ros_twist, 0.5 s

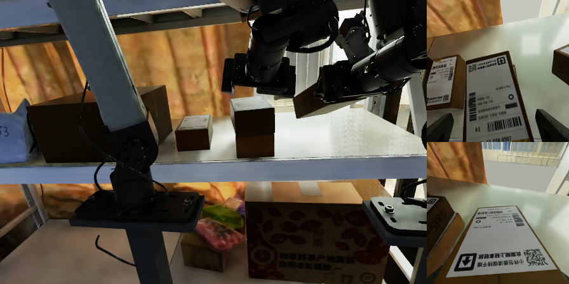R 251 -129 132, 85 31 -42, 34 -94 -1, 82. L 226 40 142, 79 16 -59, 8 -98 -17, 91. Camera -312 21 236, 91 20 -35, 18 -98 -9

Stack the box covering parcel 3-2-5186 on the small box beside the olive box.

right_twist: {linear: {x: 0.000, y: 0.001, z: -0.002}, angular: {x: 0.00, y: 0.00, z: 0.00}}
right_gripper: {position: 0.041}
left_twist: {linear: {x: -0.003, y: -0.003, z: -0.018}, angular: {x: -0.02, y: -0.01, z: 0.01}}
left_gripper: {position: 0.092}
